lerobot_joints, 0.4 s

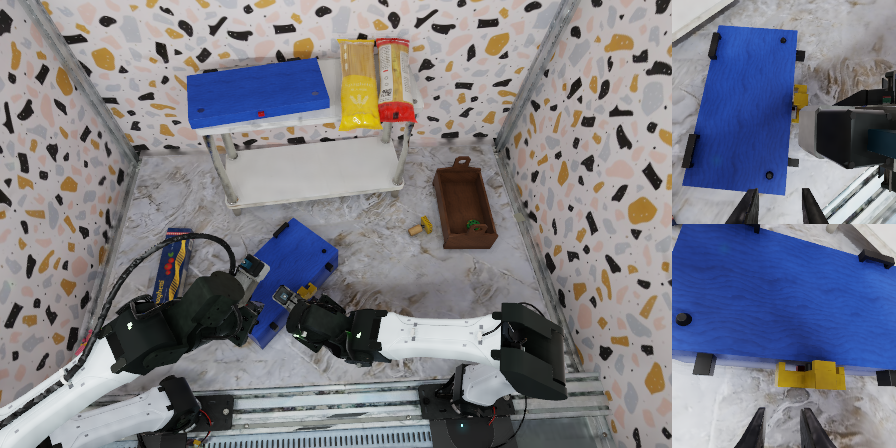R joints 73 86 53 -19 25 9, 179 40 122, 57 42 -70, 74 -63 23, 24. L joints -56 51 59 -61 -12 -15, 159 131 227, 51 -39 -77, -60 -80 1, 29. Camera -121 -12 949, 53 -3 -85, -5 -100 0
{"right_j1.pos": 73.0, "right_j2.pos": 85.5, "right_j3.pos": 53.2, "right_j4.pos": -19.0, "right_j5.pos": 25.0, "right_j6.pos": 8.9, "right_grip.pos": 25, "left_j1.pos": -56.2, "left_j2.pos": 50.9, "left_j3.pos": 59.1, "left_j4.pos": -60.7, "left_j5.pos": -12.5, "left_j6.pos": -15.4, "left_grip.pos": 30}

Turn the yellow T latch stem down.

{"right_j1.pos": 72.6, "right_j2.pos": 85.1, "right_j3.pos": 53.8, "right_j4.pos": -19.2, "right_j5.pos": 26.1, "right_j6.pos": 9.0, "right_grip.pos": 25, "left_j1.pos": -56.2, "left_j2.pos": 50.9, "left_j3.pos": 59.1, "left_j4.pos": -60.7, "left_j5.pos": -12.5, "left_j6.pos": -15.4, "left_grip.pos": 31}
